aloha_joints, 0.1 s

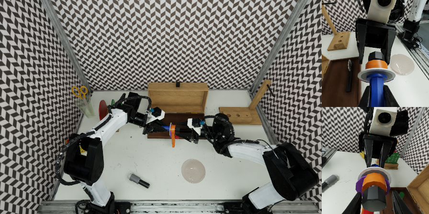R joints 25 89 38 45 -54 -19, 293 -13 212, 17 98 -7, 96 -15 22, 44. L joints -17 99 76 -46 66 70, 301 51 213, -14 -92 -38, -99 17 -4, 21. Camera -119 57 879, 63 1 -77, 0 -100 -2
[-0.301, 1.721, 1.333, -0.801, 1.154, 1.215, 0.22, 0.439, 1.554, 0.665, 0.781, -0.949, -0.330, 0.46]

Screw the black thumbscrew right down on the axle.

[-0.301, 1.721, 1.333, -0.800, 1.154, 1.215, 0.00, 0.438, 1.551, 0.664, 0.788, -0.959, -0.320, 0.46]
